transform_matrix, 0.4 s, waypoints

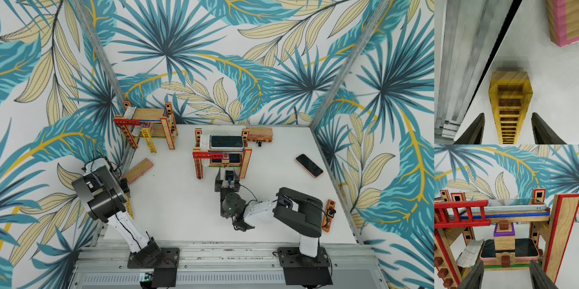R 306 9 188, 100 -1 4, -1 -100 -3, 53. L 247 499 32, -15 -6 -99, 45 -89 -1, 53. Camera -114 65 896, 62 -2 -78, -1 -100 2
right matrix: -0.036 -0.014 0.999 0.306 -0.025 -1.000 -0.015 0.009 0.999 -0.025 0.036 0.188; gripper: 0.053
left matrix: 0.880 0.452 -0.145 0.247 0.448 -0.892 -0.061 0.499 -0.157 -0.012 -0.988 0.032; gripper: 0.053

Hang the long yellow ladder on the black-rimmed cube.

right matrix: -0.036 -0.016 0.999 0.306 -0.025 -1.000 -0.017 0.008 0.999 -0.025 0.036 0.188
left matrix: 0.882 0.452 -0.133 0.249 0.447 -0.892 -0.065 0.499 -0.148 -0.002 -0.989 0.022; gripper: 0.054
